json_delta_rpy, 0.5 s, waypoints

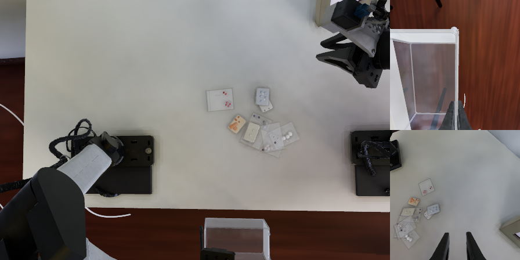R 169 -138 140, 23 74 -64, 92 -38 -10, 21. L -237 44 29, 2 -21 -98, -100 2 -3, 3. Camera 5 5 709, 6 16 -99, -1 -99 -16

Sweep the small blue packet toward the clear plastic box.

{"right": {"position": {"x": -23.3, "y": 78.5, "z": -68.3}, "rotation": {"roll": 14.3, "pitch": -10.8, "yaw": 17.1}, "grip": 0.00}, "left": {"position": {"x": 22.3, "y": -20.7, "z": -59.4}, "rotation": {"roll": -5.4, "pitch": 0.8, "yaw": 1.1}, "grip": 0.00}}
